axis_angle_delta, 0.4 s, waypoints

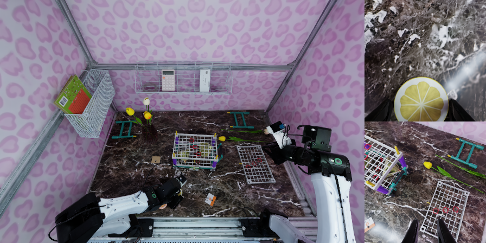R 254 -288 305, 64 30 -70, 42 -91 -1, 21. L 151 103 14, 35 -35 -87, -71 -70 0, 65. Camera -81 59 886, 63 1 -77, 0 -100 -1

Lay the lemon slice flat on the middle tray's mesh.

right position: -0.1 0.0 0.0; rotation: -0.95 0.11 0.29 0.3; gripper: 2.2
left position: -0.3 0.4 0.6; rotation: 0.79 0.61 -0.05 1.6; gripper: 5.0
